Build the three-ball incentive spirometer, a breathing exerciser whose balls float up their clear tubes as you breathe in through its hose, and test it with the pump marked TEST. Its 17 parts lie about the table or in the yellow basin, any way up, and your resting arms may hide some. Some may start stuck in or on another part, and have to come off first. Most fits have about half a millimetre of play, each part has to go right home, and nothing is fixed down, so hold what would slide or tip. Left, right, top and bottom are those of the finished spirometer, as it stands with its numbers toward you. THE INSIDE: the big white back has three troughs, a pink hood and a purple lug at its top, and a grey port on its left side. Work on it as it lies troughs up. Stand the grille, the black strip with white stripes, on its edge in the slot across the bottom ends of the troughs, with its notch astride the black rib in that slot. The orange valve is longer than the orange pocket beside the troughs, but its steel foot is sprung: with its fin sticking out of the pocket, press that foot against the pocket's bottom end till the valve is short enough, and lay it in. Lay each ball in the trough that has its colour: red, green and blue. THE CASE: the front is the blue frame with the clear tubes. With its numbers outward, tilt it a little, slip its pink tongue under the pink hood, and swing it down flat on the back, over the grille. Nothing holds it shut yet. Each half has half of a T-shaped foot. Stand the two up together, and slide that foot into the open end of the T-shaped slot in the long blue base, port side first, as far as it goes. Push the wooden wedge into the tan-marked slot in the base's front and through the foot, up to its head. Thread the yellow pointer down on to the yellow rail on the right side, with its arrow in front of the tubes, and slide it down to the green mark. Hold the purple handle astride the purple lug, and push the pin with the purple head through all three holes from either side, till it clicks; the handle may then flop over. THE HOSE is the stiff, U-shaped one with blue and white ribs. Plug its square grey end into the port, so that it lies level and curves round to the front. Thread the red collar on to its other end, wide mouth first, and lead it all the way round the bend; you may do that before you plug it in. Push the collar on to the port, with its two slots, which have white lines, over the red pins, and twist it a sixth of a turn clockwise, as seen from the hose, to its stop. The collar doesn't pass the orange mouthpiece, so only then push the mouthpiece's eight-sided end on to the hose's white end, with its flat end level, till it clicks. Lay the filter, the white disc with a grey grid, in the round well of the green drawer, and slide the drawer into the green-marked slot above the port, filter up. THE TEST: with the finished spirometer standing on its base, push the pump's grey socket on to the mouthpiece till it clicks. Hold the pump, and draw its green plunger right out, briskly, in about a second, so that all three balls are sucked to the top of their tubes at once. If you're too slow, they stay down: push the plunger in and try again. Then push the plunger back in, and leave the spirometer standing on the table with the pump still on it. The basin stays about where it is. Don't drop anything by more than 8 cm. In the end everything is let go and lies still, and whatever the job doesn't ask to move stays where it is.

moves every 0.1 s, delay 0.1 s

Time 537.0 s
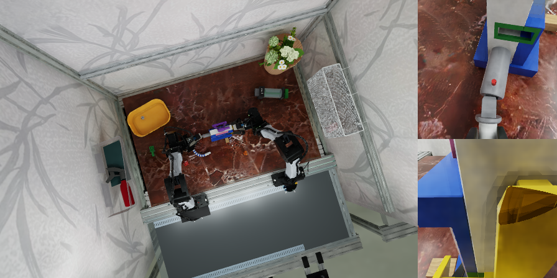C587 R528828274407528477475497597041 L484834266570563534548495412015

L505502498497506502490
L505502498496506502490
L506502498497506501490
L506502498497507501490
L506503499497507500490
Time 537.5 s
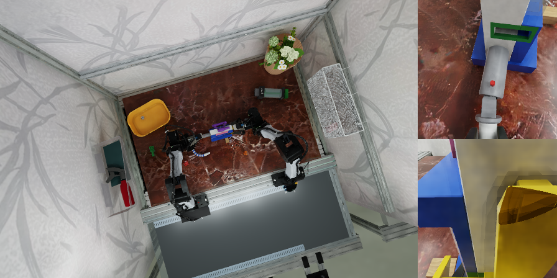C587 R528828274407528477475497597041 L484833266567568531544497410015

L507503499496507500490
L507502499496506500490
L507502499496506500490
L508502500496506500490
L508503500497505498490
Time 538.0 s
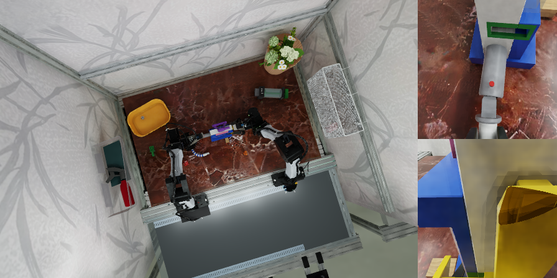C587 R528828274407528477475497597041 L483833266564572526540498408015

L508503499497504497490
L508503499498504496490
L508503499498503496490
L508503499498503496490
L508503499497503496490
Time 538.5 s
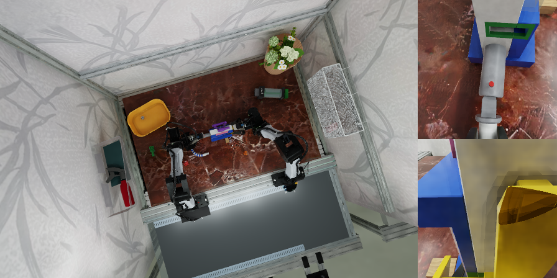C587 R528828274407528477475497597041 L483833266563573525538498408015

L508503499497503496490
L508503499497503496490
L508503499497503495490
L508503499497503495490
L508503499498503495490
L508504499498502495490
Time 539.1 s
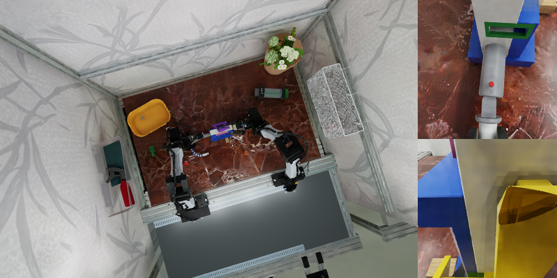C587 R528828274407528477475497597041 L483833266563574524538498407015

L508503499498502495490
L506503499498502495490
L504503499498502495490
L503502500498502495490
L502502500498502495490
L501501500498502495490
L500501500498501495490
L500501500498501495490
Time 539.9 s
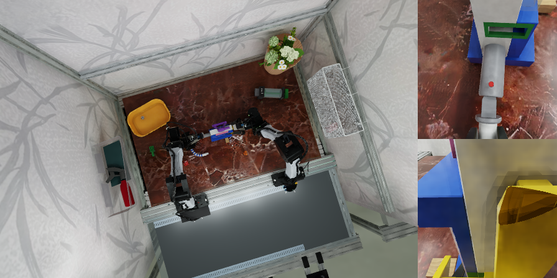C587 R528828274407528477475497597041 L483832266563574524537498407015

L500502499498501495490
L501502499497501495490
L501502499497500495490
L501502499497500495490
L501503499498500495490
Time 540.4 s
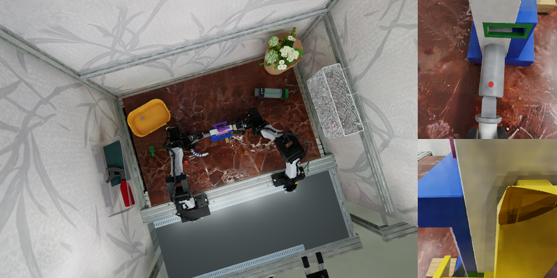C587 R528828274407528477475497597040 L483832267563574524536499407015

L502503498498500495490
L502503497498500496490
L502503497499500497490
L502503497
L503503498
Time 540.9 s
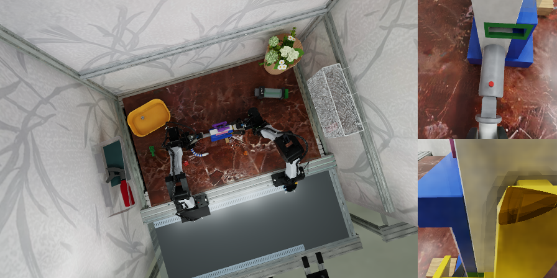C587 R528828274407528477475497597040 L483833266565572523537497407015

L504503497498501498490
L504503497498502499490
L505503497
L505503499498502500490
L506502499499503501490
L506502500499503501490
L507502499499503502490
